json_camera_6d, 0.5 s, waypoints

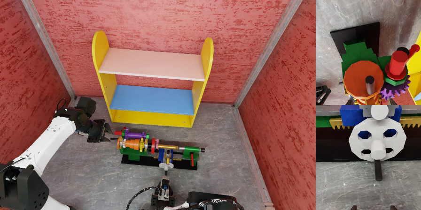R 28 382 790, 7 -42 90, 100 9 -3, 33. L -229 149 776, 42 46 78, 12 -88 46, 35. Camera 882, 3 -66 -75
{"right": {"position": [0.028, 0.382, 0.790], "rotation": [0.066, -0.901, -0.428, 0.995, 0.089, -0.033], "gripper": 0.033}, "left": {"position": [-0.229, 0.149, 0.776], "rotation": [-0.900, 0.099, 0.423, 0.117, -0.883, 0.455], "gripper": 0.035}}

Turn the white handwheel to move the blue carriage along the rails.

{"right": {"position": [0.030, 0.378, 0.787], "rotation": [0.059, -0.892, -0.449, 0.996, 0.085, -0.037], "gripper": 0.034}, "left": {"position": [-0.229, 0.149, 0.776], "rotation": [-0.901, 0.103, 0.422, 0.112, -0.883, 0.456], "gripper": 0.035}}
